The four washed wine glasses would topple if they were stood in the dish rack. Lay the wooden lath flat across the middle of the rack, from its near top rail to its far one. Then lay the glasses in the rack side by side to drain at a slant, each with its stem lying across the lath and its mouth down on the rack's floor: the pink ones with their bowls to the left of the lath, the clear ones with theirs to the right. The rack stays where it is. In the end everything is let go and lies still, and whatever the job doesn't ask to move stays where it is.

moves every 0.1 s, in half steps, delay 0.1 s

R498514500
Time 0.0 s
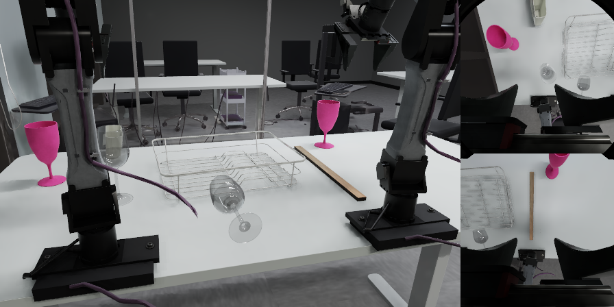C520 R586523476487587548597501523087 L415523441489587549598502518087

R494528501498502500500
R489552504496502499500
R487562506496504497500
R482584507494504497495
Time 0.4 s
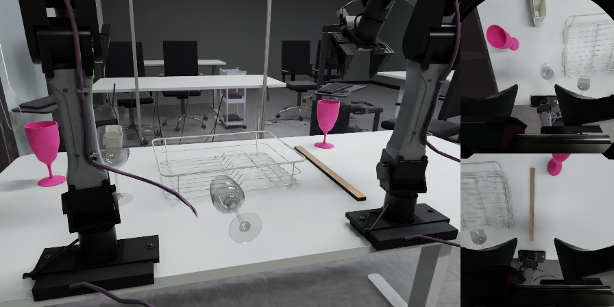C520 R584532478487589544597502524087 L415523441489587549598502518087

R482598511494506497495
R482610509493508497480
R482612509493508497483
R482612507494508497480
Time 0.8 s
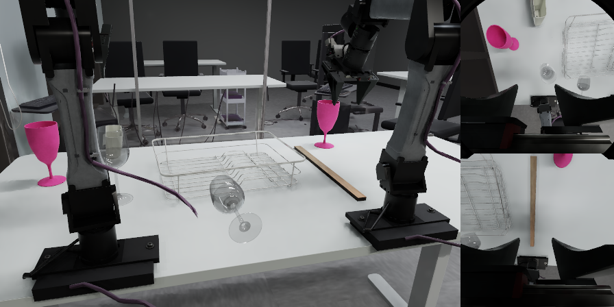C520 R580552481488591540597502524066 L415523441489587549598502518087

R482612509494508497489
R485608505493508497494
R485606505493508497500
R487594504494508497500
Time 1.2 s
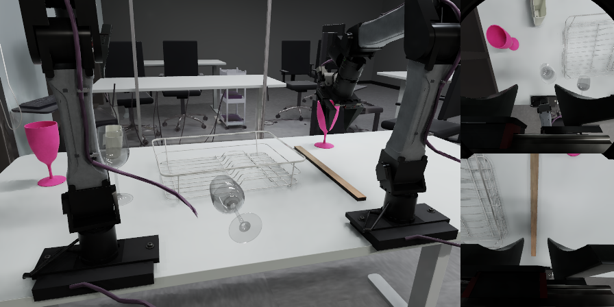C520 R577571483490592538597502522055 L415523441489587549598502518087

R489582504496508497500
R491564504498506498500
R493554505
R495538507500504498500
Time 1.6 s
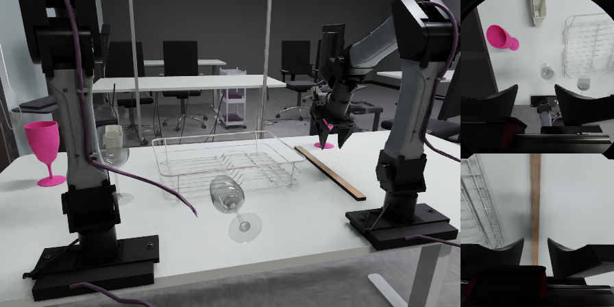C520 R575583484490592537598502521055 L415523441489587549598502518087

R496526509502504498500
R498514508
R499508504
R500504502
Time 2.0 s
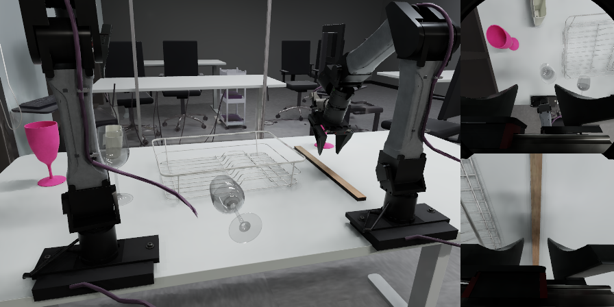C520 R574586485491592538598502521055 L415523441489587549598502518087

R500504502
R502504502
R502504502
hold
hold
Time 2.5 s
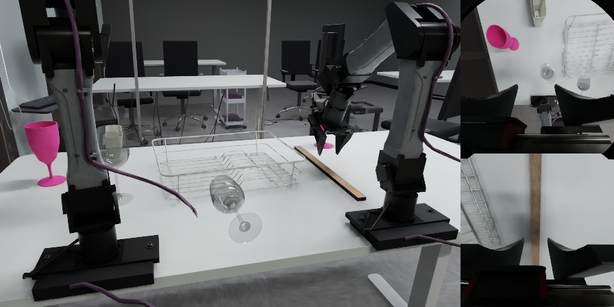C520 R574587485491592538598501520055 L415523441489587549598502518087

hold
hold
R498514502
R497526506502500502500
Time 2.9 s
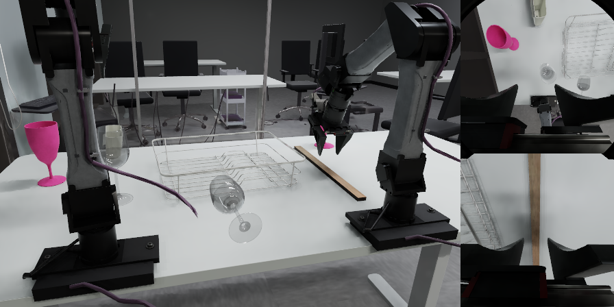C520 R574587486492592539598501519055 L415523441489587549598502518087

R497540506
R497542504
R498538502
R498522500
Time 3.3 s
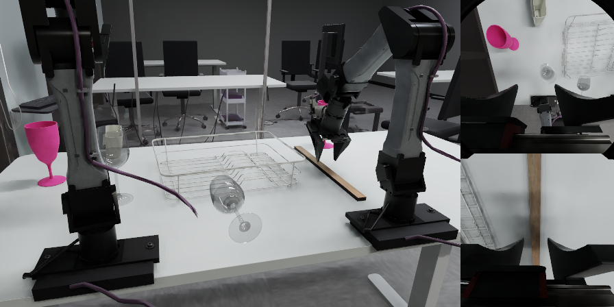C520 R574593487492591540598501519055 L415523441489587549598502518087

R498516502
R497514504
R497518504
R498518500
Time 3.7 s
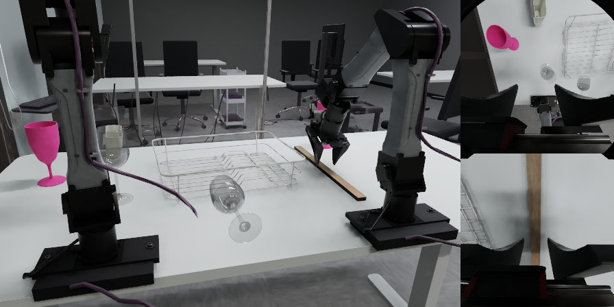C520 R574597487492591539598501519055 L415523441489587549598502518087

R498512500
R498512500
R497512504
R498510502498498502493
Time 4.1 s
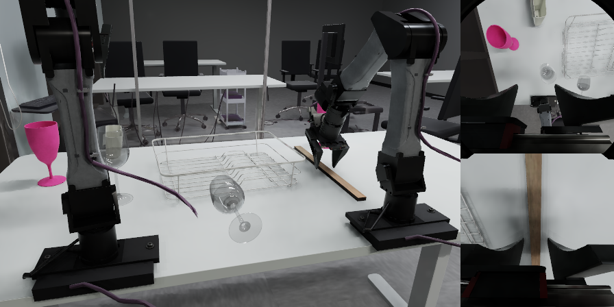C520 R574599488492591540598501519055 L415523441489587549598502518087

R498506500498498502493
R498502500500498502490
R498500500500498502494
R498500500500498502492
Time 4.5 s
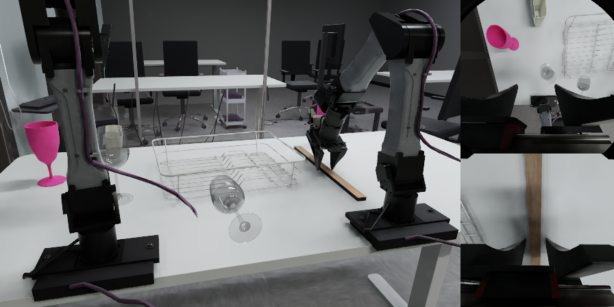C520 R574600488492592539598501519044 L415523441489587549598502518087

R498500500500498502495
R500500500500498502493
hold
R498500500500498500463
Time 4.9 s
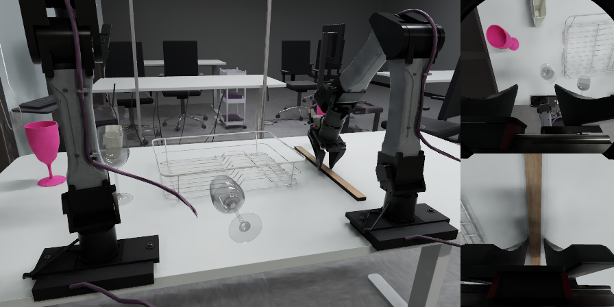C520 R574600488492592539598501519035 L415523441489587549598502518087

R498500500500498500466
R498500500500500500477
R500500500500500500477
R500500500500500500477
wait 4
R499488506502500500490
R498478512506500501490
R497468518508500502490
R496456522510500502490
R496440522510500502490
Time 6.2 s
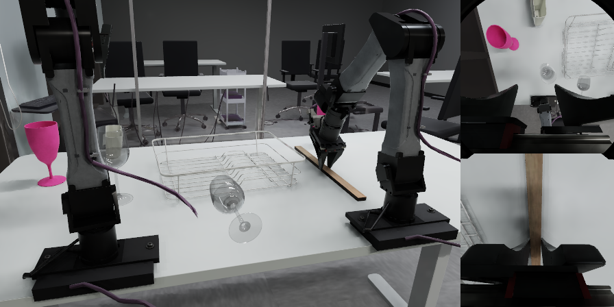C520 R574600487492592538598501519024 L415523441489587549598502518087

R495426526512500502490
R494404529516500503490
R494388533518500503490
R474370532518498503490
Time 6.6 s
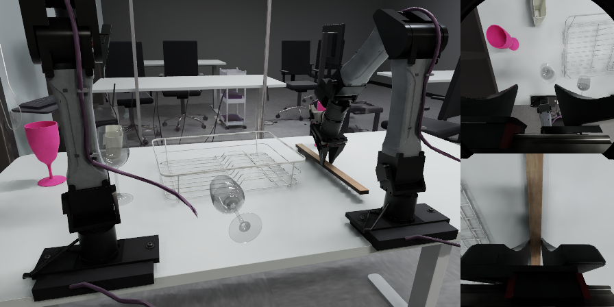C520 R574593486492593536598501519024 L415523441489587548598502518087

R454358528518498503490
R420364523516496503490
R398372521514498503490
R385390517514502503490
